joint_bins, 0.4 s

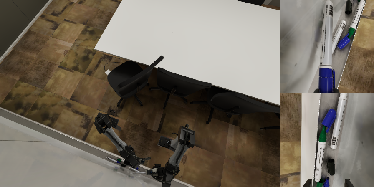R joints 60 106 78 -44 16 -40, 243 24 97, 39 12 -91, 91 12 40, 38. L joints -3 68 30 -19 38 58, 259 194 99, 39 -64 -66, -91 -38 -18, 17. Camera 92 55 1305, -33 -12 -94, -34 94 0

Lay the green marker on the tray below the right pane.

123 152 142 128 125 137 105 189 154 132 127 149 247 0
